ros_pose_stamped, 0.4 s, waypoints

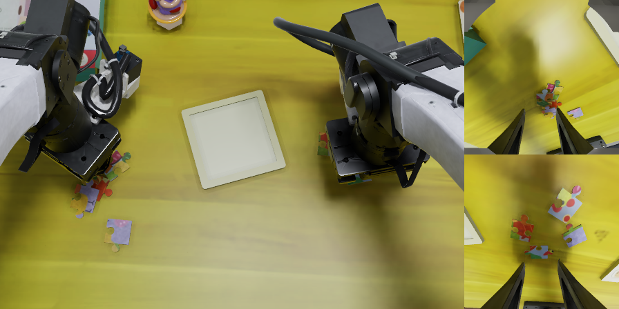R 249 -145 34, -1 -1 -100, 19 -98 1, 46. L 263 188 40, -2 -4 -100, -58 -81 5, 45. Camera 1 0 853, 31 1 -95, 0 -100 -2
right_pose: {position: {x: 0.2491, y: -0.1453, z: 0.0339}, orientation: {x: 0.996, y: 0.093, z: -0.007, w: 0.004}}
right_gripper: {position: 0.0462}
left_pose: {position: {x: 0.2631, y: 0.1882, z: 0.0396}, orientation: {x: 0.952, y: -0.304, z: -0.003, w: 0.024}}
left_gripper: {position: 0.0450}

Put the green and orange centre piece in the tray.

right_pose: {position: {x: 0.2491, y: -0.1454, z: 0.0337}, orientation: {x: 0.996, y: 0.093, z: -0.008, w: 0.005}}
right_gripper: {position: 0.0461}
left_pose: {position: {x: 0.2531, y: 0.1841, z: 0.0213}, orientation: {x: 0.952, y: -0.307, z: -0.010, w: -0.002}}
left_gripper: {position: 0.0457}
